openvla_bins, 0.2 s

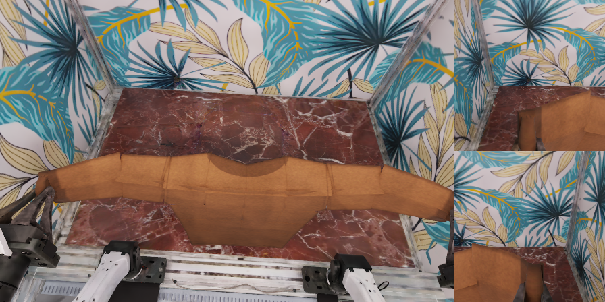R 337 94 381, 5 -81 58, 100 5 -3, 11. L -268 65 391, 7 -75 66, 100 6 -3, 11. Camera 884, 2 -54 -84

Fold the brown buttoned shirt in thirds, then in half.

128 128 128 128 128 127 0 129 128 129 128 128 128 0
